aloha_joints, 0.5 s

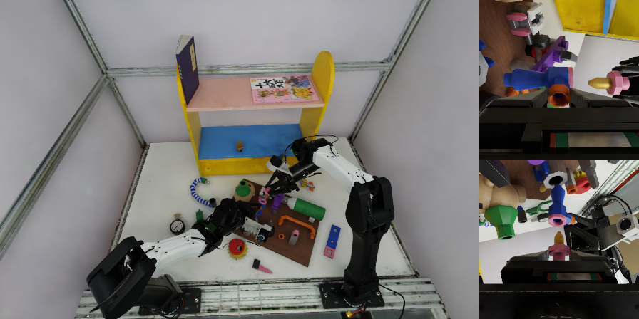R joints 18 115 100 -78 -63 -77, 311 -50 201, -29 84 -45, -95 -18 26, 28. L joints -47 80 33 23 6 86, 265 -2 147, 56 -73 -39, 32 -25 91, 21. Camera -118 62 877, 65 -1 -76, -3 -100 -2
[-0.813, 1.395, 0.580, 0.399, 0.097, 1.495, 0.23, 0.308, 2.006, 1.738, -1.366, -1.105, -1.342, 0.30]

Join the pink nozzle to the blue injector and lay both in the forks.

[-0.813, 1.395, 0.580, 0.399, 0.097, 1.495, 0.12, 0.332, 1.988, 1.720, -1.303, -1.080, -1.270, 0.17]
